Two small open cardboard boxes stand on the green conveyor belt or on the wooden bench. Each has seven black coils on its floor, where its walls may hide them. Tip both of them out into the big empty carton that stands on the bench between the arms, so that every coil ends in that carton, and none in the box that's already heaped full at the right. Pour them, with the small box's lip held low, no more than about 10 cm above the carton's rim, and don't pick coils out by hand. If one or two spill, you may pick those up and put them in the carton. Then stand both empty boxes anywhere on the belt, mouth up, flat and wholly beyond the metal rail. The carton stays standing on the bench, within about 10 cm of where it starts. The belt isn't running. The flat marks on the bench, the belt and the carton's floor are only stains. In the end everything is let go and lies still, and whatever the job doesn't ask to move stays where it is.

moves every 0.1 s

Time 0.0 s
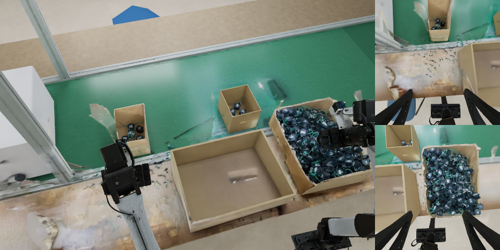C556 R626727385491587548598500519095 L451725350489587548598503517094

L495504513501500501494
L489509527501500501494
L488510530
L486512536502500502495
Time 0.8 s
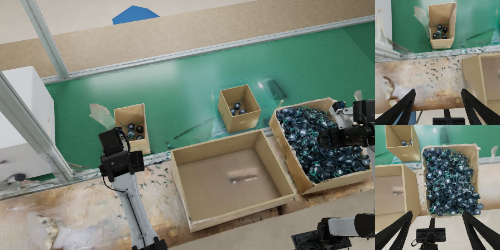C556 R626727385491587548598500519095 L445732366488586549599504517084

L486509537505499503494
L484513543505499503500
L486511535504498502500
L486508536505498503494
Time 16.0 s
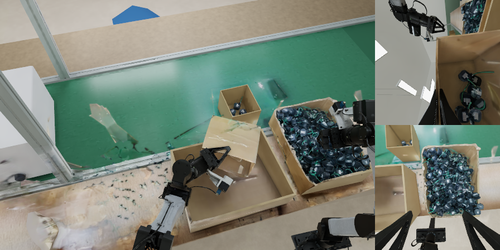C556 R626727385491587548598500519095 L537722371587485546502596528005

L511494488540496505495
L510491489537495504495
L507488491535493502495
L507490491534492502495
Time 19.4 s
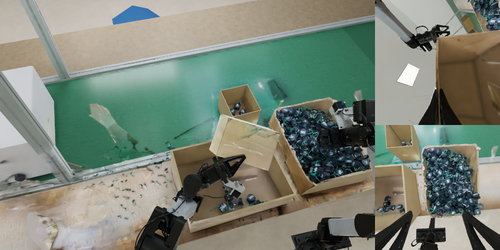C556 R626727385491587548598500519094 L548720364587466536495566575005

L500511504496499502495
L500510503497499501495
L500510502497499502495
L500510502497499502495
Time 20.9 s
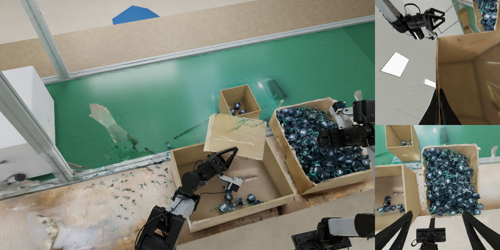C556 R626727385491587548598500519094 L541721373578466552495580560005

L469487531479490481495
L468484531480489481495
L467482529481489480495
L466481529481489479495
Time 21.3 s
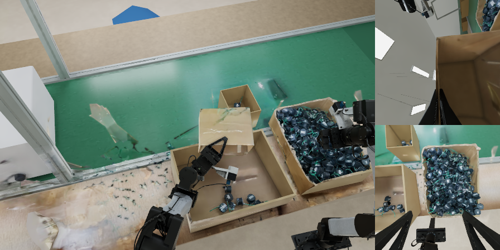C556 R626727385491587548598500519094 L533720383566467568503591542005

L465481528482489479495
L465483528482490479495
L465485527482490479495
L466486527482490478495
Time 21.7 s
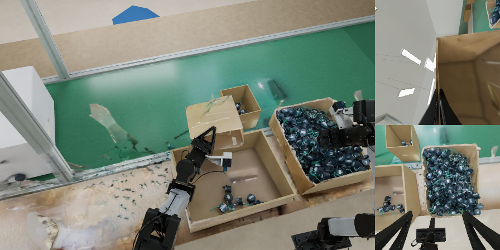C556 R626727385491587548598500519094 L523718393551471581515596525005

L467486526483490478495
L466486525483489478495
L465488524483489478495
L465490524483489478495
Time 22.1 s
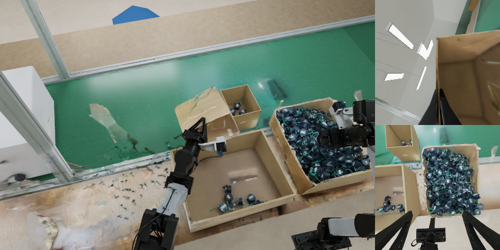C556 R626727385491587548598500519094 L514717402536478591531595511005

L466491522484489478495
L466491522484489478495
L467494522484490478495
L467498523483490478495
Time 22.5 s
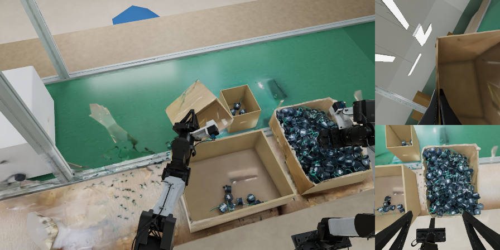C556 R626727385491587548598500519094 L504715409521487597548588502005

L468503523482489478495
L469509524481489478495
L470515524480489478495
L469517523480489478495
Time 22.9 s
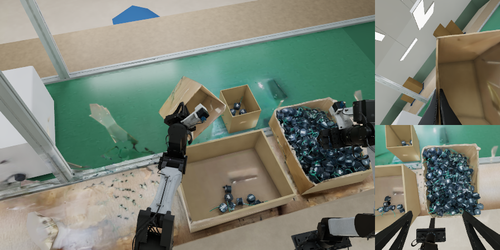C556 R626727385491587548598500519094 L494714417508500600564577495005

L469518522481489478495
L470517521482489478495
L470519520482488477495
L471520519482488477495
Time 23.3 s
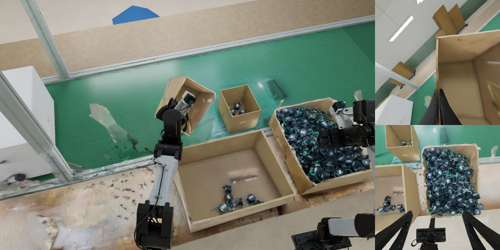C556 R626727385491587548598500519094 L485718424497516599578562492005

L471523518482487478495
L471526517482487478495
L470530516482487478495
L470534515482487478495
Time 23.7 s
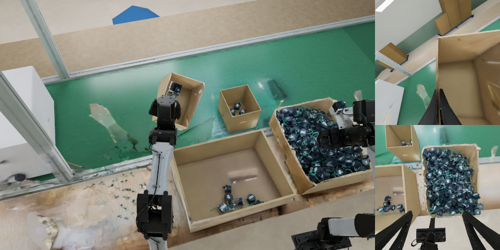C556 R626727385491587548598500519094 L475723431488533594589545495005

L471539514483486479495
L474542513483487480495
L482535508487490484495
L483535507488490486495
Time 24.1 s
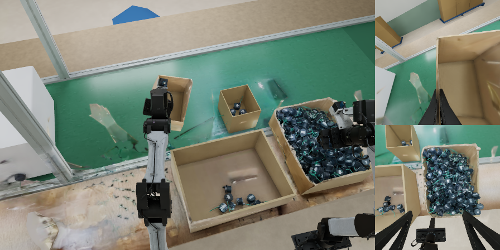C556 R626727385491587548598500519094 L467735436483549585595531501005

L483536507489490486495
L482536511490490487495
L481541511490490488495
L482546509490490489495
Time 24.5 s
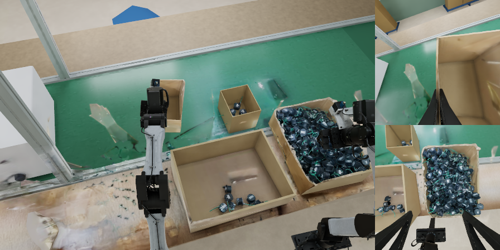C556 R626727385491587548598500519094 L461746440480559578597522508005

L484546509491491490495
L489533506494493492495
L489532507495493493495
L488532508496493494495
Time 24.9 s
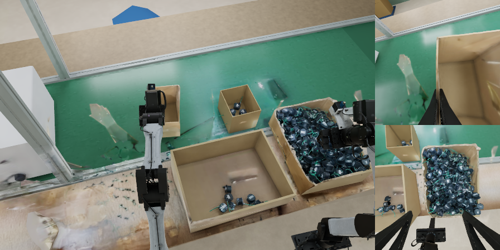C556 R626727385491587548598500519094 L458759443479566572598517513005

L487535511496493495495
L489530507496494496495
L490529504496495496495
L492524502497496497495
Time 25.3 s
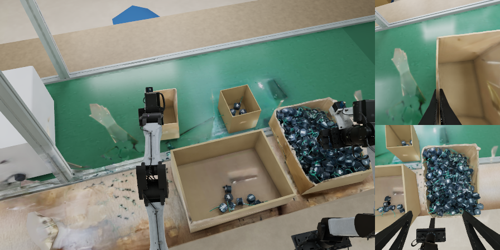C556 R626727385491587548598500519094 L456769445477570567597516517005

L492520504499496497495
L492519505500496497495
L493515505500497498495
L494512505501498498495
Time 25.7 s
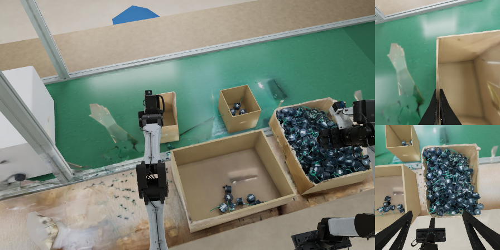C556 R626727385491587548598500519094 L455775445476572565597515519005

L495509506502498498495
L496510505502498498495
L496513504
L496516503
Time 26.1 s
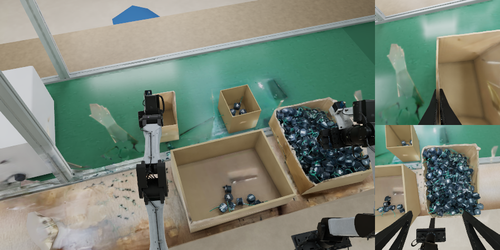C556 R626727385491587548598500519094 L454775446476571566597515520005

L496519502
L497518502
L498516501
L498516501
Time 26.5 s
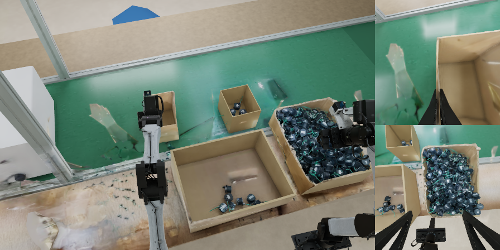C556 R626727385491587548598500519094 L454776446477571566597514520006

L498516501
L498516500
L498516500
L498516500
L499516499
L499516499
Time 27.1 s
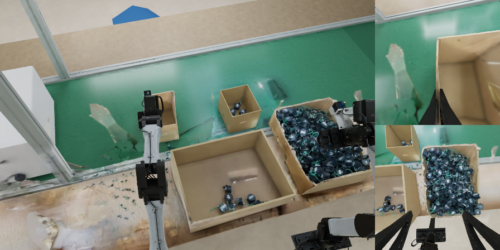C556 R626727385491587548598500519094 L454776446476571567597513520005

L499510499499499500540
L499504499498499500540
L499497498498499499528
L500490499
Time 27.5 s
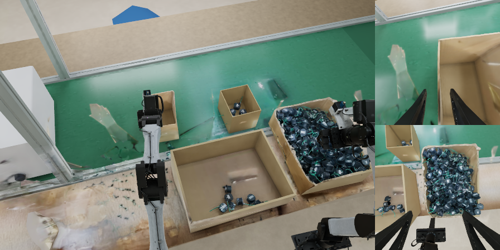C556 R626727385491587548598500519094 L453774447475570567597514521044

L501479496
L502473493497500499500
L506466483496500498500
L509462474494500498500
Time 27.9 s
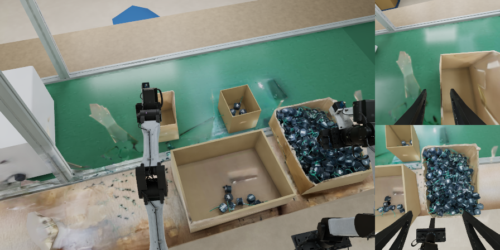C556 R626727385491587548598500519094 L453763446475568569597514521045

L513466462493500498500
L516457454496500498500
L516457459
L513463470
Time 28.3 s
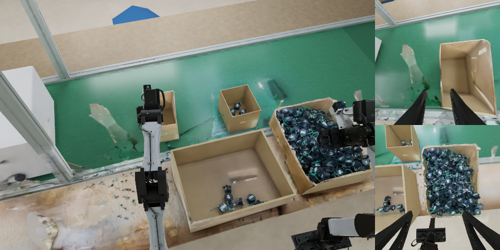C556 R626727385491587548598500519094 L456756436476573564597515520045

L509478482
L506494486
L506498488
L507491489
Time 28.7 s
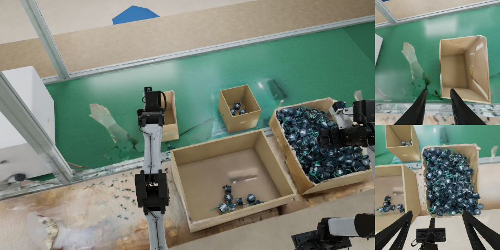C556 R626727385491587548598500519094 L458755431475574563597515520045

L507482490504500499500
L506476492506500499500
L505478495506500499500
L503481497505499499500
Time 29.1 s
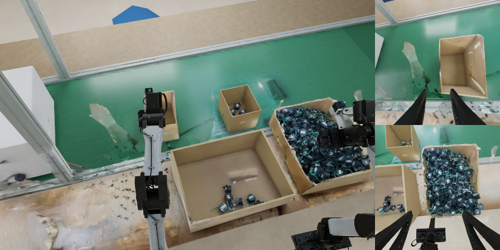C556 R626727385491587548598500519094 L459753429476573564597515520045

L503486498503500499500
L503488497
L504488498
L504488498
L504488497
L504488497
L504488497
L504488498
L504488497
L503488498
L503488497
L503488497
L503488497
L503488497
L503488497
L503488497
L503488497
L503488497
L503488497
L503488497
L502489498
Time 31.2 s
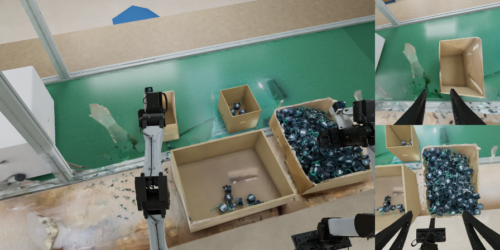C556 R626727385491587548598500519094 L459751429475572565597514521045

L502493498
L502498499
L502501499
L502502499
L501502499
R490502511501499500495 L501502499
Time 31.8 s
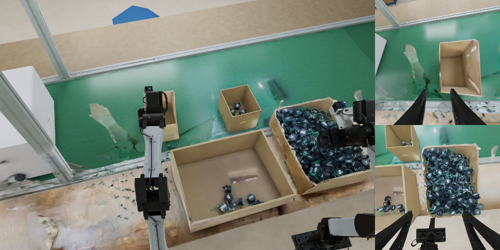C556 R626727385491587548598500519094 L459749429475571566597514521045

R479505522501499501495 L501502499
R478506525 L501502499
R474506530502500501495 L501502499
R474503532504501501495
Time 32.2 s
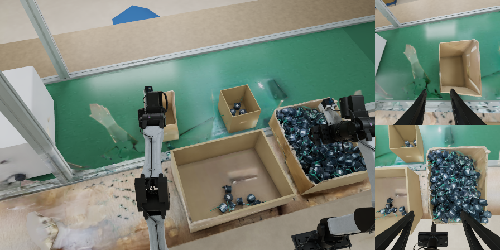C556 R619731391489588546598501522087 L459749429475571566597514521045

R470502535506501501500 L501502499
R477499530506501501500 L501502499
R476498530506502501500 L501502499
R474498532507502501500
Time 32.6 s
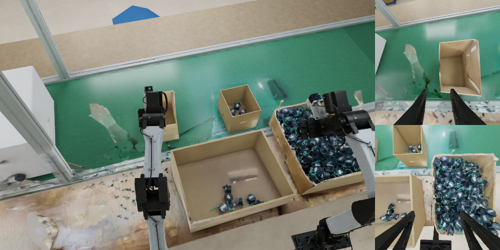C556 R610734399488587547597501523086 L459749429476571566597514521045

R468500536507501501500
R475500529506501501500
R475500530506502501492
R473499531507502502492
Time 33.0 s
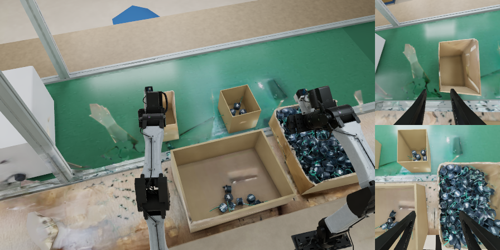C556 R602736407487586549597500524081 L460750429476572566597513521045

R466500535507501502495
R473501529506501502500
R473502529506502501495
R472501529507502501495
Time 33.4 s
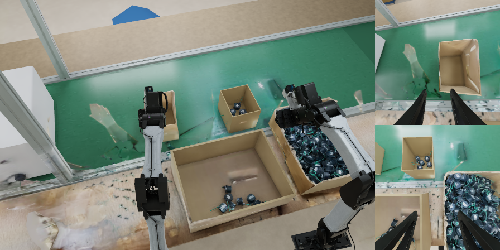C556 R594739415486585551597500525075 L460750429476572566597513521045

R465502533507501502500
R471502528506501502500
R472503528506501502500
R471503529507502502495
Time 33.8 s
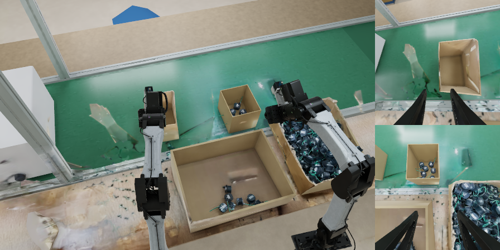C556 R585743423485583553597501526073 L460750429476572566597513521045

R464503532508501502500
R470503526507501501500
R470505526507501501500
R470504528507502502500
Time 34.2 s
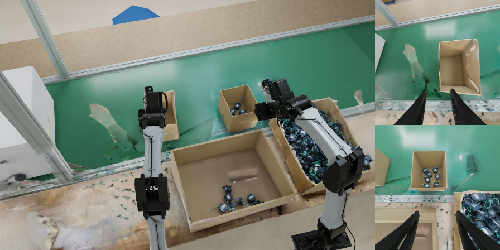C556 R576746430484581556596500527070 L460750429476572566597513521045

R465505532508501502500
R470505526507501502500
R470507525507501502492
R468507526507501502492
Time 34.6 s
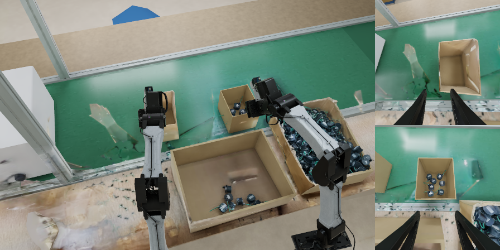C556 R567751437483579559596500528065 L460750429476572566597513521045

R463507531509501503495
R469507524507501502500
R470510522507501502495
R471507522507501502495
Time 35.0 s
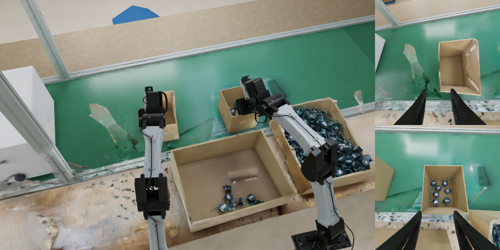C556 R558755444482576563596500528059 L460750429476572566597513521045

R470505524508501503500
R472506521508501503500
R481504513506501502500
R484503511505502502500
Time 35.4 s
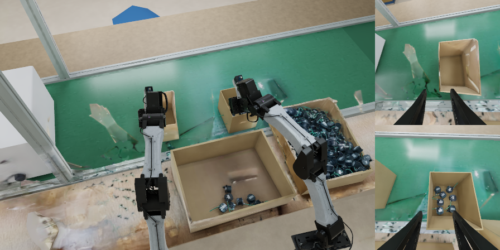C556 R552758449480573566596500529058 L460750429476572566597513521045

R485500512505502502500
R484501512506501502500
R485504510505501501500
R486505508504501501500
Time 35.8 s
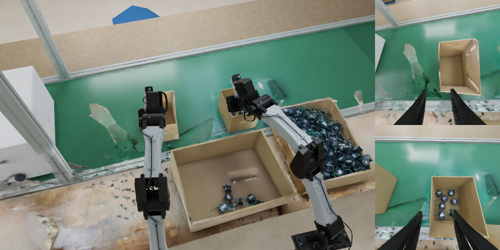C556 R549759452480570568596500529058 L460750429476572566597513521045

R486505508503501501500
R486504508504501501500
R487503508504501501500
R489502505503501501500
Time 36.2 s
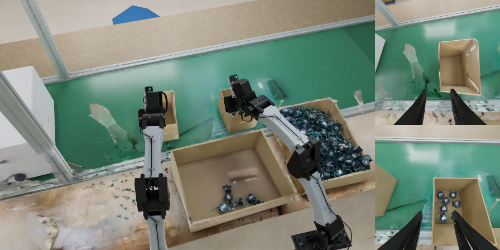C556 R547761453479569569596500529058 L460750429476572566597513521045

R491500505503501501500
R492499504
R493499503
R493500503
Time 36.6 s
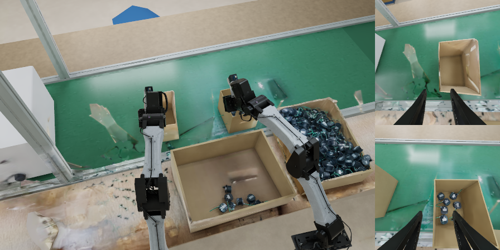C556 R546760454479569569596500529058 L460750429476572566597513521045

R494501502
R494502502
R494501502
R494501502
R494501502
R494502502
R494502502
R494502502
R494502502
R494501502
R494501502
R494502502
R494501502
R494502502
R494501502
R494501502
R494502502
R494502502
R494501502
R494502502
R490507510503501501500
R487514518504501501500
R485522522504502501500
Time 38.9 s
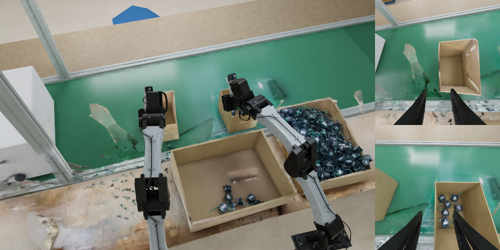C556 R545762457478567571596500529058 L460750429476572566597513521045

R487529520503502500500
R492528513502502499500
R494523509
R495515507503502501500
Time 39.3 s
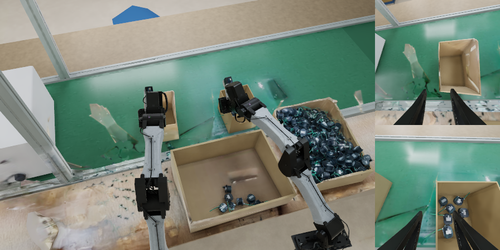C556 R543771460480568570596499528058 L460750429476572566597513521045

R496516505503501501500
R497514504
R497510503503501501500
R497499504504501501460
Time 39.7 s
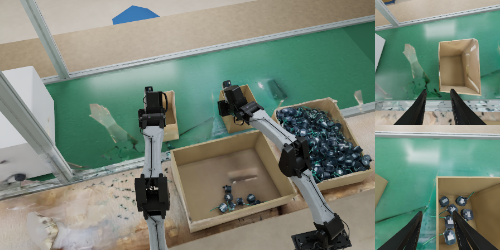C556 R542776461480567571596499528049 L460750429476572566597513521045

R498500502502501501460
R498501500501501500460
R498501500501501500480
R497503498500501500494
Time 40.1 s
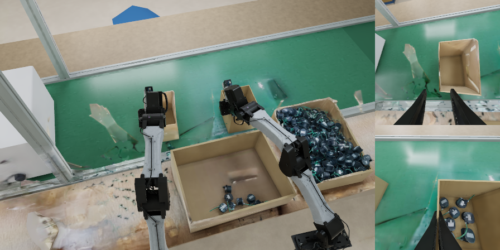C556 R542775461480566572596500527003 L460750429476572566597513521045

R498503499
R498503499
R498503499
R498486502505501500497
R498470505509501501497
R498454508512501502497
R498438511516502503497
R498439511516502503497
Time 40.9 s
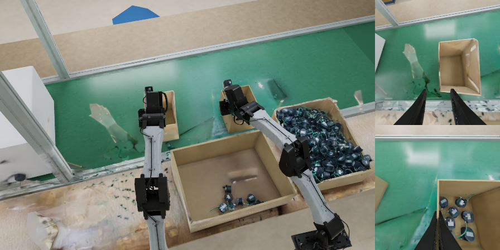C556 R543775461480567572596500527003 L460750429476572566597513521045

R497440512516502503497
R497442513517502503497
R497443513517502503497
R496446513516502503497
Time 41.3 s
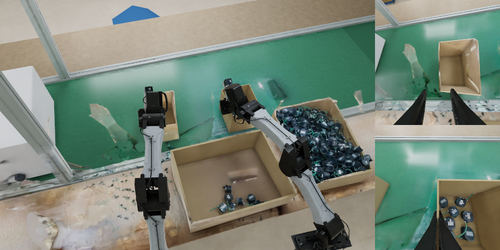C556 R543773461480567572596500527003 L460750429476572566597513521045

R496447513516501503497
R496447513516501503497
R496448512516501503497
R496449512516502503497
R496449512516502503497
R496449512516502504497
R496449512516502503497
R496449512516502503497
R496449513516502503497
R496449512516502504497
R496449512516501504497
R496449513516501504497
R499432508518501506497
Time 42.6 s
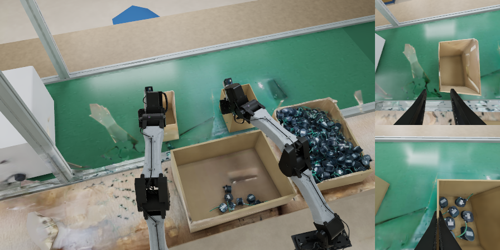C556 R543773461480567572596500527003 L460750429476572566597513521045

R501415503520501508497
R501414504520501508497
R500407506521501508497
R497409509521501509497
